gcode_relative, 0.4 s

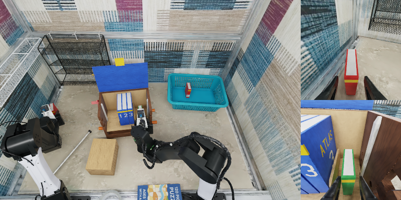R 363 -28 142, 98 7 -21, 7 -100 2, 30. L 452 488 66, 90 37 -22, 38 -93 0, 43. Camera -115 -61 876, 63 -1 -78, -2 -100 0

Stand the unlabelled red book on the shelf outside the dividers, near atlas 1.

T1 G91 G1 X-17.8 Y20.2 Z70.8 A8.9 B-0.6 C18.2 S21.6
T2 G91 G1 X1.8 Y-0.4 Z-0.2 A0.1 B-0.2 C0.0 S44.1
